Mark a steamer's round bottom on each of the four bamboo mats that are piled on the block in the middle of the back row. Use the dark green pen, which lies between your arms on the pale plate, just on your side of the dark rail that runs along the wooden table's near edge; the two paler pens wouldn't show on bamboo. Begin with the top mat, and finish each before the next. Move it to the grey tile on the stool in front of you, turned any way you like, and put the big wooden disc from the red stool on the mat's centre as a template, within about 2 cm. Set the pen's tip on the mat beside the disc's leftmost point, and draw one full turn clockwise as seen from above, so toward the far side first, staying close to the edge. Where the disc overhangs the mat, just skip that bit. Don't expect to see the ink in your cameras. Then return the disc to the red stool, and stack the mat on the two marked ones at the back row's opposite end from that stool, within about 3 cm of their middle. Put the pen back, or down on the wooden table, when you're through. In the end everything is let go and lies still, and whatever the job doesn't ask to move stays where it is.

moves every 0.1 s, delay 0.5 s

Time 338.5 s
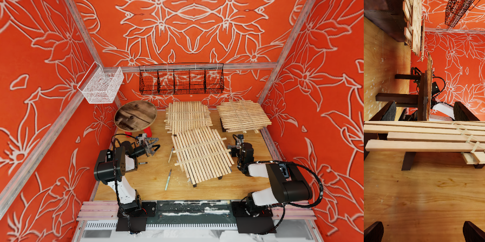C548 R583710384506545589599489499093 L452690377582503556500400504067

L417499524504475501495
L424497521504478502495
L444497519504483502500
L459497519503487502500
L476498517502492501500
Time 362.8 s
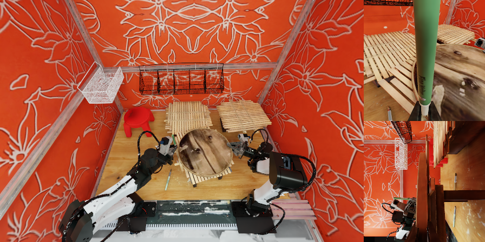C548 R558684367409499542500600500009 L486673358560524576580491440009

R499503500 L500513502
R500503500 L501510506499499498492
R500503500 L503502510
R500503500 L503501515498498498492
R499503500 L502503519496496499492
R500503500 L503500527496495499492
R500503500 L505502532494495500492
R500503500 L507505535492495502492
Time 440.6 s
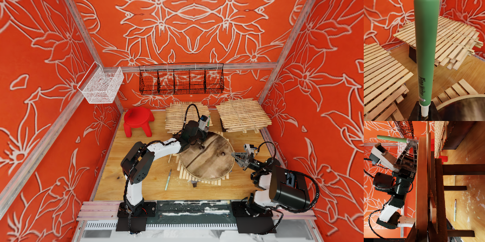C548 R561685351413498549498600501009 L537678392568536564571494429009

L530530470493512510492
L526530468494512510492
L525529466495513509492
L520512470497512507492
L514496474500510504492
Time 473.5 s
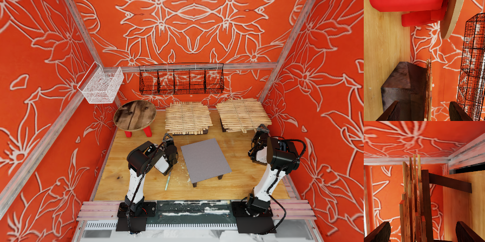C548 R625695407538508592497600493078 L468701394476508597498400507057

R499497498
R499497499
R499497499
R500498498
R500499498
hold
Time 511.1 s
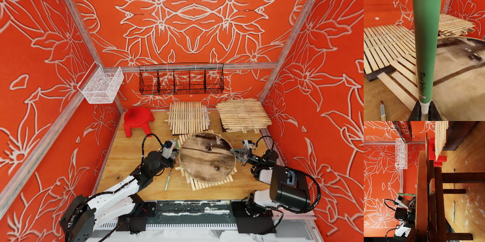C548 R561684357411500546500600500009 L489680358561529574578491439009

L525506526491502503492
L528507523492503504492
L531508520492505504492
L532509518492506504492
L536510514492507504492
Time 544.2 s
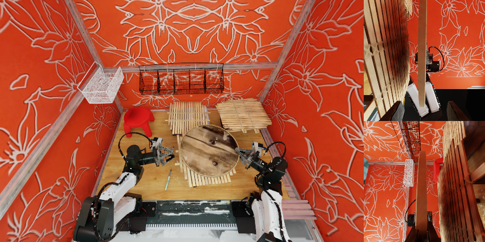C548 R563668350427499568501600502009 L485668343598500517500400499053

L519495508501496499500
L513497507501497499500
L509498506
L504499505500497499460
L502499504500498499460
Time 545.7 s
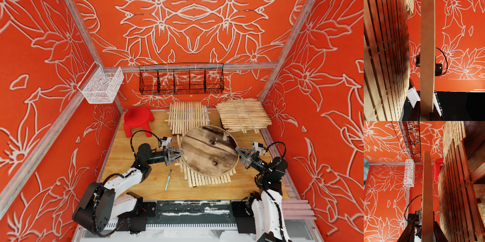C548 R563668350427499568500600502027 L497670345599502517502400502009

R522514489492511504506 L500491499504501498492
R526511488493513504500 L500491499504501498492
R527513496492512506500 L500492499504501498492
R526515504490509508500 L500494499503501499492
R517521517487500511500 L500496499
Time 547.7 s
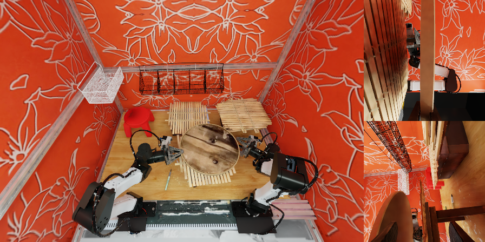C548 R572687376423502563497600494060 L497668346598500518500400500009

R496502500498498501500
R497503500497498501500
R497504500496498501500
R497504500496498501500
R497505500496498501500
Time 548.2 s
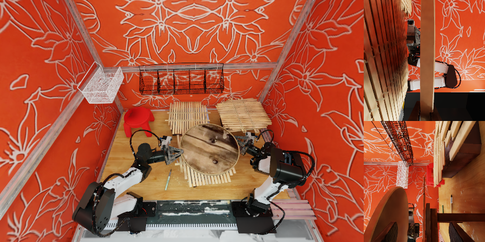C548 R568686376420499560500600503060 L497668346598500518500400500009

R498504500497499501500
R499503500
R500502500
hold
hold
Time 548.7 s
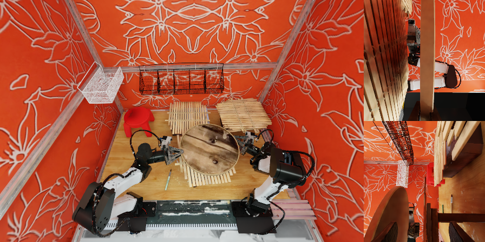C548 R568686377419499559500600502060 L497669346598501518501400500009

hold
hold
R497501499500498500500 L494501504500497500492
R494501498500497500500 L487502508500495500492
R488501496500494500500 L471505519500489500492
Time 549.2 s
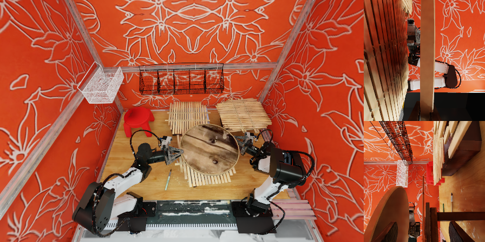C548 R568686376419500559500600500060 L497669346598501518501400500009

R484500495500492500500 L458510527499484500492
R479500494500490500500 L447515532498480500492
R477500493500489500500 L443519532498479500492
R478500493500490500500 L441518530498479500492
R480500493500491500500 L442516529499481500492
R486500495500494500500 L443517530499481500492
R490500496500496500500 L443517530499482500492
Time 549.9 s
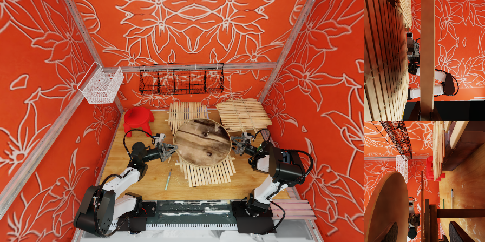C548 R563687375415500552499600500060 L484668355594500535500400499009

R496500498500499500460 L442515531500482500492
R499500500500500500460 L441509533502482500492
R501497500500500500461 L440504535504483501492
R501494501500500500480 L439500536505483502492
R501487501500500500494 L437501537505483502492
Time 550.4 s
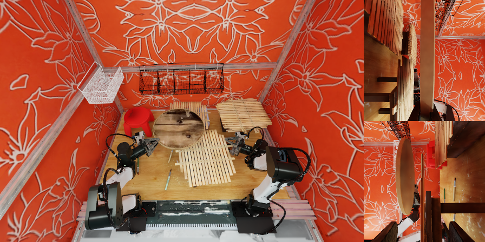C548 R555686372409500542499600500060 L458673370577501564500400502009

R501479501500501500495 L435503538504482502492
R501473499501501500495 L436506537503483501492
R501471499 L437507536502483501492
R501478500 L444507531502485501492
R501484500 L451507527502487501492
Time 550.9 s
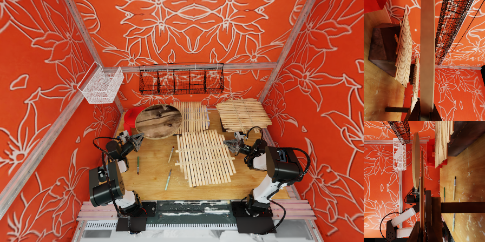C548 R554686373409500541500600499006 L432677384558501581499400502009

R501490500 L462509520503490502492
R501492500 L470511515504492503492
R501493501 L485522506502495502492
R501492501 L496530499501498500492
R501491501 L500529497
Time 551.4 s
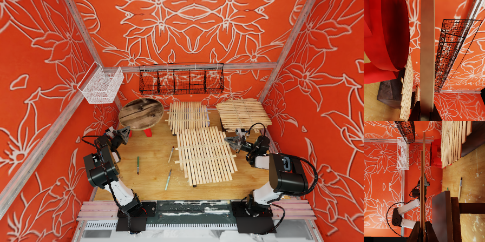C548 R554678372409500541500600501006 L407679399540501592500400501009

R501491501 L502526497
R501492500 L501518497
R501495500 L501511497
R501498501 L502505496
L502503496
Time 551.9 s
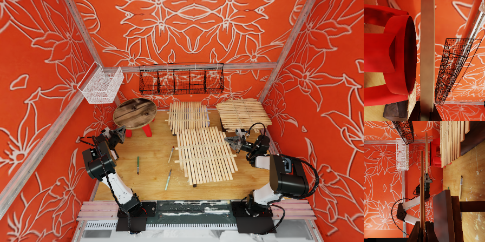C548 R554678372409500541500600499006 L400686403534501594500400501009

L502504496500500500540
L502505496500500500540
L502507496499500499540
L502512496496500497521
L502517496494500495514
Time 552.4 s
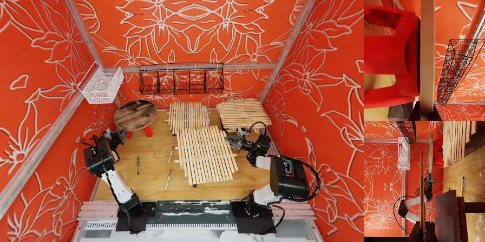C548 R554676372409500541500600501006 L400689403534500594501400500009

L502518496493500495500
L501517497493500495500
L501516497494500495500
L501514498495500496500
L500510498496500497500
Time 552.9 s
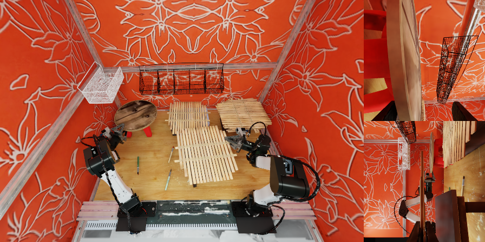C548 R554676372409500541500600501006 L400685403534496594505400494068

L500508499497500498500
L500505500
L500503500
L500502500
hold
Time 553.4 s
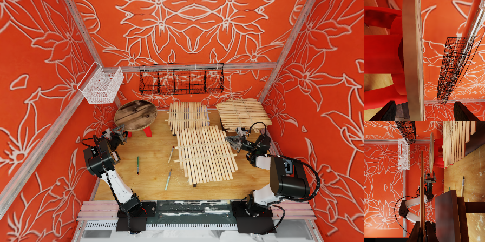C548 R554676372409500541500600501006 L401688402534499594502400498068

hold
R504500502500504500495 L502502493499502499500
R509500504500509500495 L503502486498503498500
R521501508499521500495 L499502476498502498500
R531501511499531501495 L494497471
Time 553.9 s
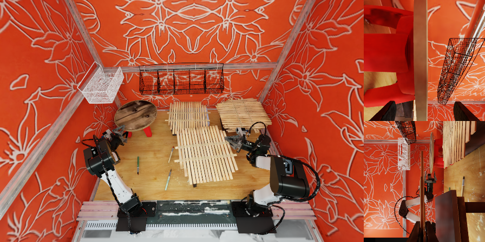C548 R554676372409500541500600501006 L400689402534500594501400499068

R544504514498541501495 L502491473501500501500
R552507518497547502495 L513487479503500502500
R560508521496550502495 L540490488501501501500
R564509521497551503495 L559493495499501500500
R567508520497551502495 L574495500498501500500
R568507517498551502495 L575496502497499501500
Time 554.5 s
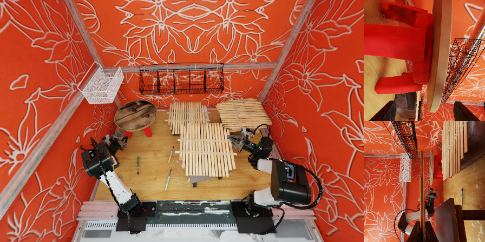C548 R561675375421499562500600502006 L398694393533504594495400505068

R567502514500549501495 L571500503495498502500
R564498511501547501495 L568503504494496502500
R561496510502546500495 L566506504494495503500
R560494511503545500495 L565508504494494505500
R558488511505544499495 L563509503494492507500
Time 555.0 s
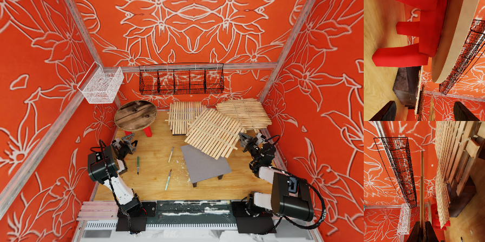C548 R584678384471503596499600496006 L425695389541508591494401512068

R556482509508542499495 L561507504495491508500
R548485504508537498495 L552502507498489509500
R541487501508533498495 L545496512501488508500
R530490496510526498495 L528496516501487507500
R523493492513521499495 L516499518501488506500
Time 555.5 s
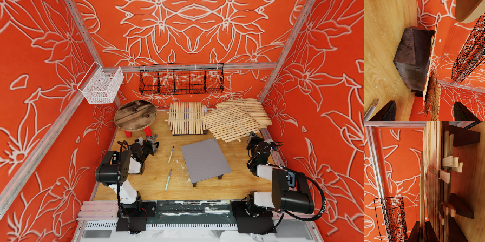C548 R605683390525509596497600491006 L461700387548521585501403523068

R513499492512513499495 L503498518501490504500
R506503494511506499495 L498496517502492502500
R501506495508502499495 L498494512502495501500
R498508495505500499495 L499492509502497500500
R498504497504500499495 L500491508503497499500
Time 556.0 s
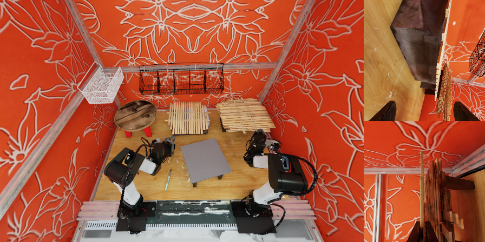C548 R619685393559507581497600494006 L483703387543528586510404527068

R498501498503500499495 L501490507503498499500
R498501498501500499495 L502489507503498499500
R498501498499500500495 L501489508503498499500
R498503498497500500514 L501490507503498499500
R498506497496500500500 L500494504
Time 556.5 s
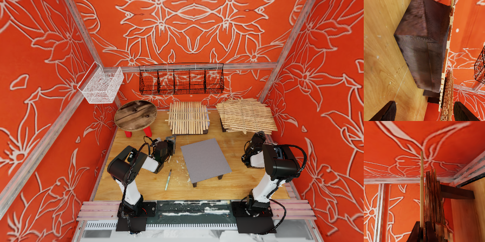C548 R621689393563502578497600500006 L481705389538531587511405529068

R497510495494499500510 L500498501
R496512494493498500500
R491510497494492499515
R487507500496487498515
R484511501496477498522 L501498500
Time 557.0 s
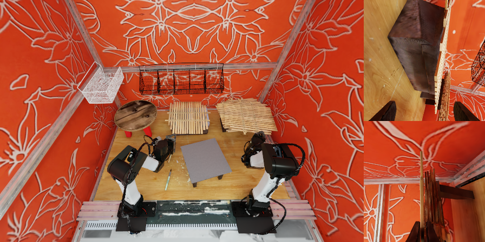C548 R621690393563503578497600499018 L482702391536529589510404527068

R482515502496469498515
R485515498497466497519
R484513496498465496512
R488514496498472497509
R493515496497480498500
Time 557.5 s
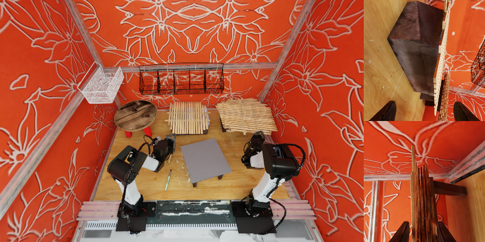C548 R619693394556507583496600495040 L481702391536529589510404527068

R494521496494489499500
R496527495491496501500
R494532498489498501500
R492537502486498502500
R489538508486498502500
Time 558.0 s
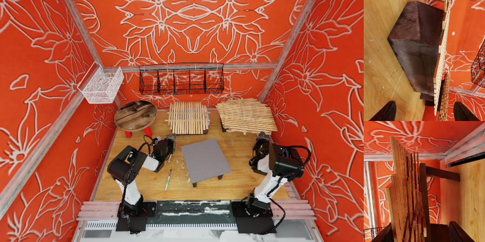C548 R621697393530508595496600493061 L481702391536529589510404527068

R485540513485498502500
R482542516484497502500
R482544516483497502500
R484538513484498502500
R486532510486499501500
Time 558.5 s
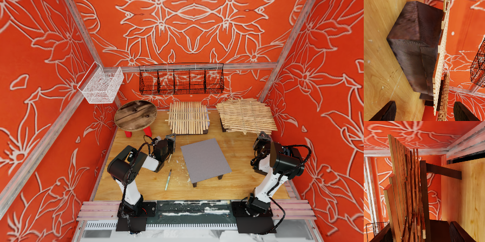C548 R621697395528507596496600494062 L481702392536528589510404526068

R490524505488499501507
R493515502491499500507
R495503499496499499516
R495491499500498498513
R495484499503498497512
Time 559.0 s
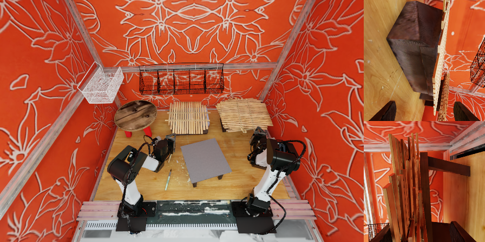C548 R617697404527508596496600493062 L481702392536528589510404526068

R496477499506498497505
R496480500505499497500
R496485500504499497500
R496487500504499497500
R496488500503498497500
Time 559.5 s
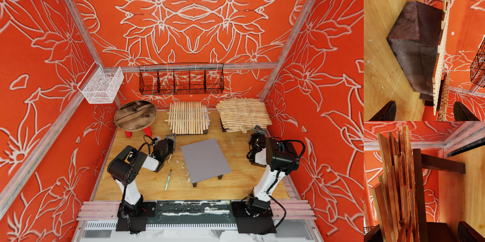C548 R617698405527511596496599489083 L481702392536528589510404526068

R496488500503498497500
R496488500503499497500
R496489499503499497500
R497492499502499498500
R497495499
R499498499
hold
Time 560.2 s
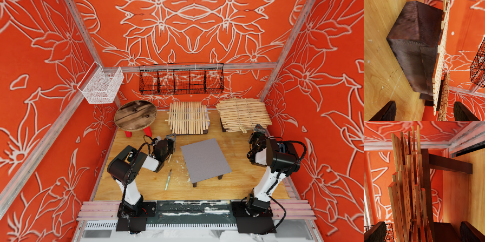C548 R617695405527509596496600492086 L481702392536528589510404526068

hold
R499502499
R499502499
R499502499
R499503499
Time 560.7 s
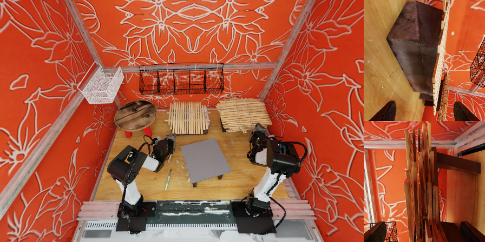C548 R616693405526506596498600494086 L481702392536528589510404526068

R499503499
R499502499
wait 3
R499502492 L501501502
R498504485500499500500 L502503504499502501500
R498503474500498499500 L503502511
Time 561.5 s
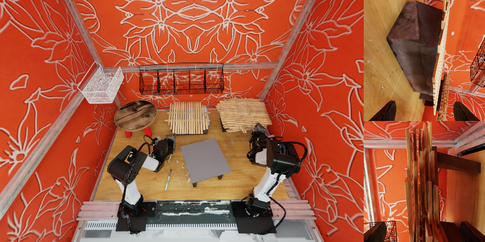C548 R616693405526506596498600494086 L481702392536528589510404526068

R500499468501497499500 L502502516500502501500
R497499462500494500500 L501499522503501500500
R495502460499491501500 L499497525505500500500
R494489466502489500500 L499491525510500497500
R495476473505487499500 L499485523516500495500
R482467478506477499490 L498490515516499495500
R468471479503466499490 L497496508516499495500
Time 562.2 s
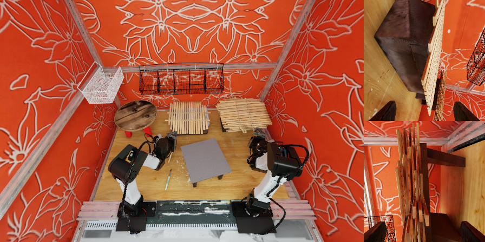C548 R614696394523510597497600491086 L483700396538525589508403524068

R454481477498457500488 L497499505512499497500
R446488475495451501493 L497502503508499498500
R445487473493448502490 L496502502504499500460
R447481471494447502493 L496503502501499501460
R455481471494452502491 L496502502501499501460
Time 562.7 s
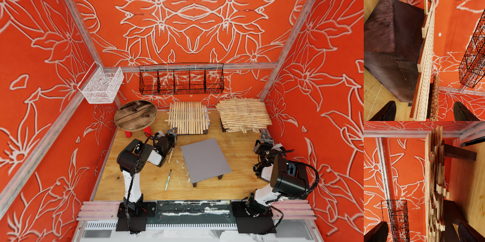C548 R611682382506497600502600503077 L484699403538512592503401512068

R462485470493457503494 L496500502501499501472
R475493476492469505495 L496492502503499500483
R485498483492479505500 L496487501504499500495
R493501490492488505500 L496477501505499499495
R499502496493494505500 L496466501506499499495
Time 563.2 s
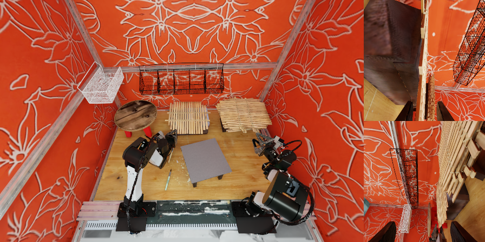C548 R594671372451497587505600506061 L484700403539506592501400506018

R503501499494497505500 L496454501506499499495
R505502501495499505500 L496445501506499499495
R506502502495500504500 L496443501506499498495
R506502503495501504500 L496447502506499499495
R505502503495501504500 L497458503505499499495
